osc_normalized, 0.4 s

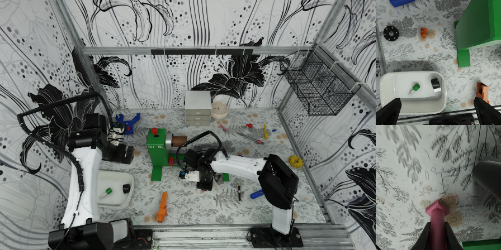R 207 -20 47, 0 -1 -100, 98 -19 0, 20. L 250 330 248, 34 -5 -94, -14 -99 0, 94. Camera -125 60 884, 64 -1 -77, -1 -100 0

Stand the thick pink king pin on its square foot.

[0.004, 0.005, 0.185, 0.000, 0.000, 0.000, 0.90, 0.000, 0.000, 0.000, 0.000, 0.000, 0.000, -0.99]
